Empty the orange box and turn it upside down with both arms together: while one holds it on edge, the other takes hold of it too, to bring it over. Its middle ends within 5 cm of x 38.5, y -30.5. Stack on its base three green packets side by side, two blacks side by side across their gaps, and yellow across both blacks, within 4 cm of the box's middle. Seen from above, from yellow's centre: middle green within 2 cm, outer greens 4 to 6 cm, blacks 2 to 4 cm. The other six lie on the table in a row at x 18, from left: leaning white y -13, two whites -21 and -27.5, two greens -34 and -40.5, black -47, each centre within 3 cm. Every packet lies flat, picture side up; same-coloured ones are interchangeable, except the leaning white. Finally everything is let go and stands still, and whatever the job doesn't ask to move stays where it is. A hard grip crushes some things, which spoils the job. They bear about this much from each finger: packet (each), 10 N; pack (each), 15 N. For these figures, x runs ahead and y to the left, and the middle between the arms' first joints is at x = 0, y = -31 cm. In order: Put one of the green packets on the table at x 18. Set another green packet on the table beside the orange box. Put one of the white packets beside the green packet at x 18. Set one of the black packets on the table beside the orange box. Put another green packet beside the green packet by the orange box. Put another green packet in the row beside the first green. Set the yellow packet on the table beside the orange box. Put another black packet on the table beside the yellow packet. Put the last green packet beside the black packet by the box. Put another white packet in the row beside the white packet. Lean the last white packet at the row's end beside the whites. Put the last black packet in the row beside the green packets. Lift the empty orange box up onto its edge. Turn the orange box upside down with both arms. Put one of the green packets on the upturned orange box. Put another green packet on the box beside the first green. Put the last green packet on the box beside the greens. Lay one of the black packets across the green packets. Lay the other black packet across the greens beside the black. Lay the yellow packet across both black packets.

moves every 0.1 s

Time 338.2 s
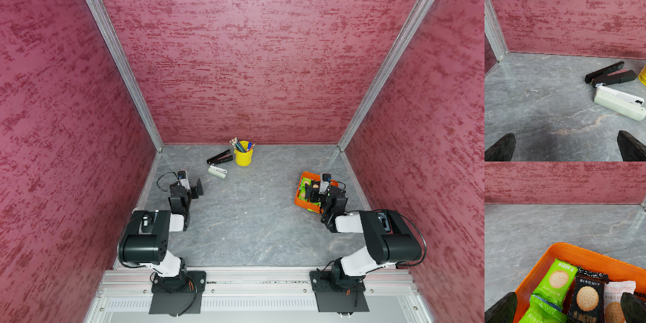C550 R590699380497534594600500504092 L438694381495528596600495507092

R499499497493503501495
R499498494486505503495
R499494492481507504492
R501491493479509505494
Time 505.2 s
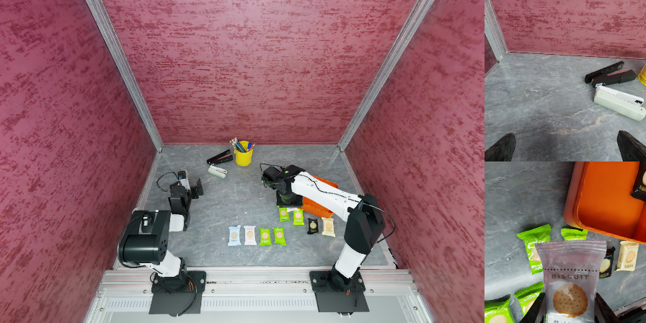C550 R555691348533593518594469485039 L438694381495528596600495507092

R454509489500500508500
R454513489500500507500
R453514490500499508500
R451513491500499508500
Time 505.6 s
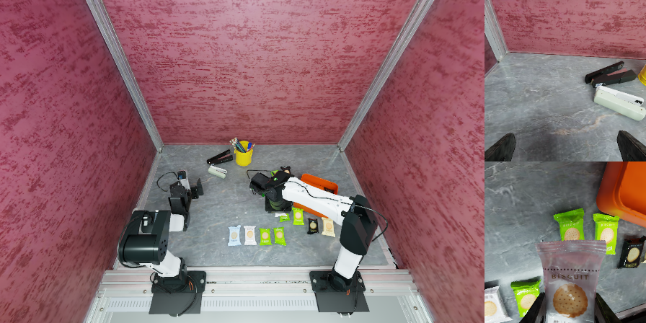C550 R540693342525595519597477488039 L438694381495528596600495507092

R450513492501499509500
R450513492501499508500
R451514491501499508500
R450514491500499508500
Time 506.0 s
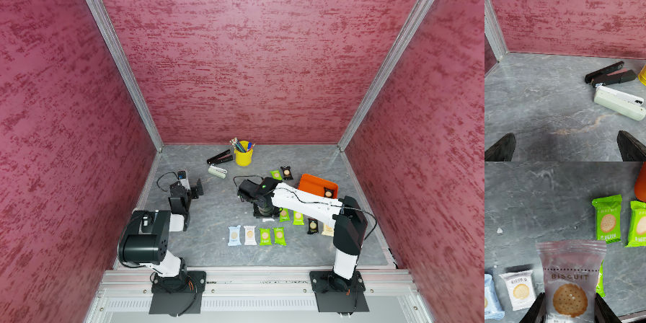C550 R528695339518596521598484490039 L438694381495528596600495507092

R451514491500499508500
R450514491501498509500
R449514490501498509500
R450514490501498508500
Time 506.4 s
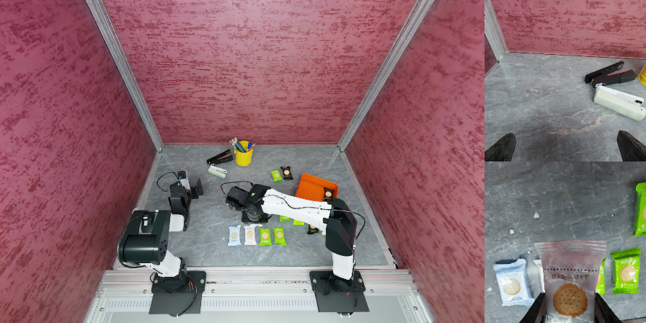C550 R513697334509597522600493493039 L438694381495528596600495507092

R448514490501498509500
R448515490501498509500
R449515490501498508500
R448514490501498508500
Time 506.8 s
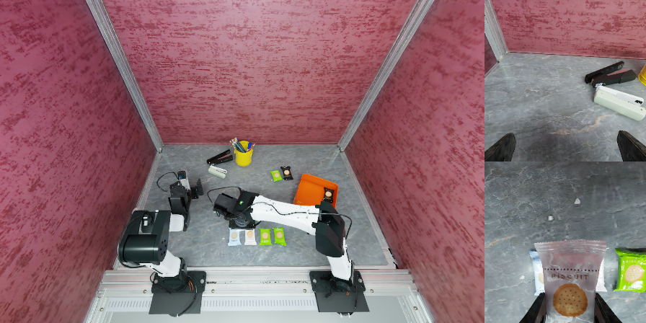C550 R499700329500597523600501496039 L438694381495528596600495507092

R448515490501498508500
R449515489501498508500
R451518489501498508500
R456521490501497508500
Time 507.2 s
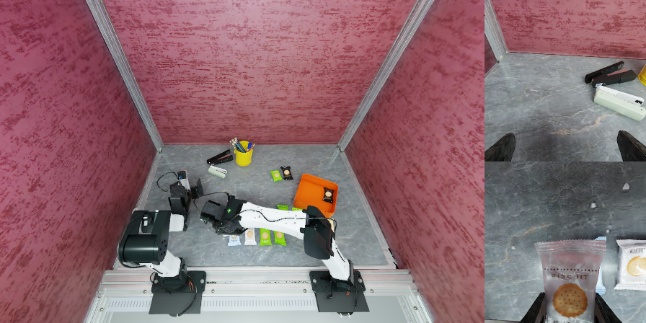C550 R486702325492597524600509499039 L438694381495528596600495507092

R461521492501498507500
R466520495501498506500
R473515498501499505500
R479517500500499504500
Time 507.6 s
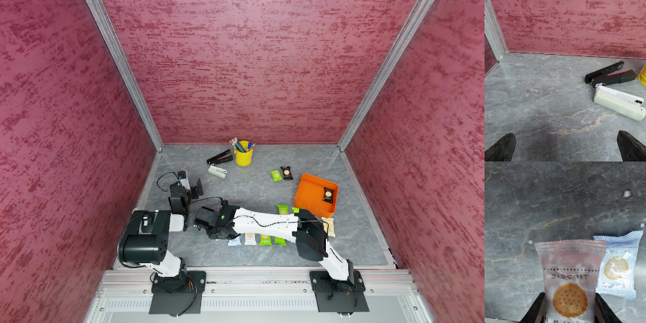C550 R479706323487596525599513500039 L438694381495528596600495507092

R485519500
R486521500
R489524500
R491525499
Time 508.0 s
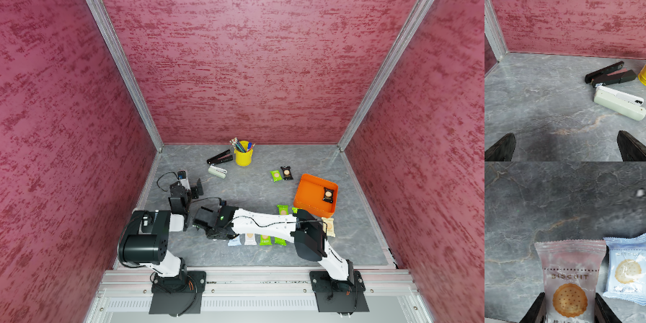C550 R476707323484596525599516500039 L438694381495528596600495507092

R492527499
R493528498
R494527497
R495524497
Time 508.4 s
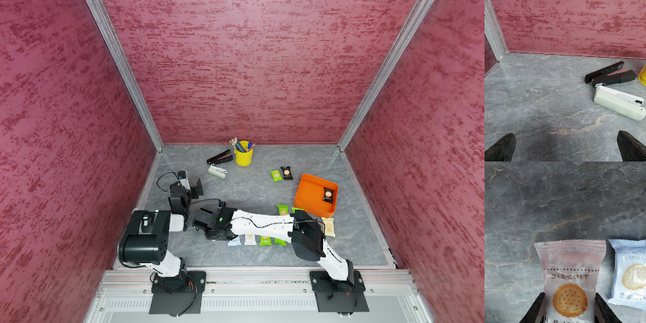C550 R475709323484595525599517500039 L438694381495528596600495507092

R496521498
R496519498
R497519498
R497519498
